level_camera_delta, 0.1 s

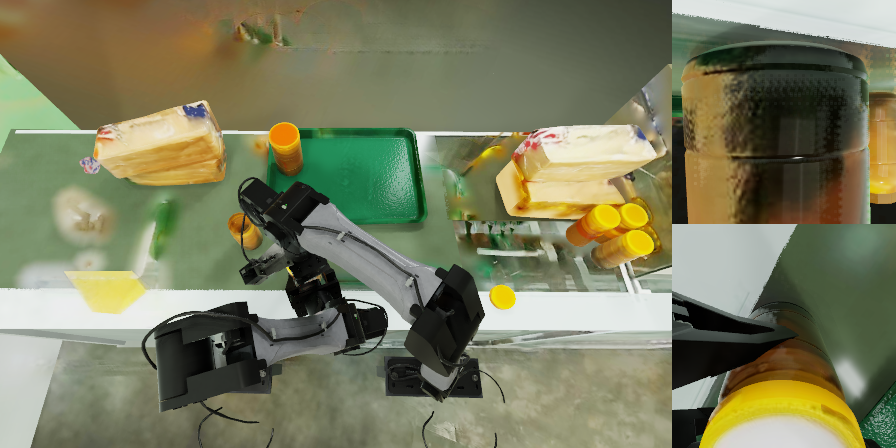R -59 673 201, -2 100 2, -49 -3 87, 69. L -56 736 194, -35 44 82, -92 -1 -39, 61. Camera 813, 2 92 39, 100 -2 0

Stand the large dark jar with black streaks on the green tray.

R501509501498550499459 L500500500500500500459
